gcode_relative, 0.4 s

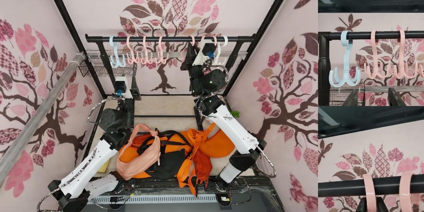R 393 -78 657, 84 11 52, 20 -97 -11, 10. L 299 178 581, 88 -2 48, -1 -100 -1, 39. Camera -116 62 906, 63 -1 -78, -2 -100 0

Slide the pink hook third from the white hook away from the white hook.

T1 G91 G1 X-0.5 Y39.8 Z1.4 A-0.1 B0.0 C0.2 S3.7
T2 G91 G1 X0.0 Y0.0 Z0.0 A0.0 B0.0 C0.0 S40.2
